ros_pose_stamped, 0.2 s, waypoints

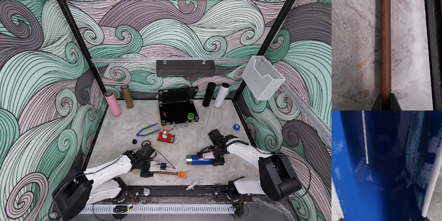R 182 -238 32, 0 2 -100, 100 2 0, 65. L 111 129 40, -2 -41 -91, -100 9 -2, 11. Camera -131 56 876, 65 0 -76, 0 -100 -1
right_pose: {position: {x: 0.1819, y: -0.2381, z: 0.0324}, orientation: {x: -0.702, y: -0.712, z: -0.007, w: 0.005}}
right_gripper: {position: 0.0647}
left_pose: {position: {x: 0.1108, y: 0.1292, z: 0.0395}, orientation: {x: 0.660, y: -0.722, z: 0.147, w: 0.148}}
left_gripper: {position: 0.0112}

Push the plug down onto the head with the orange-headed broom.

right_gripper: {position: 0.0500}
left_pose: {position: {x: 0.1037, y: 0.1275, z: 0.0314}, orientation: {x: 0.658, y: -0.719, z: 0.152, w: 0.164}}
left_gripper: {position: 0.0000}
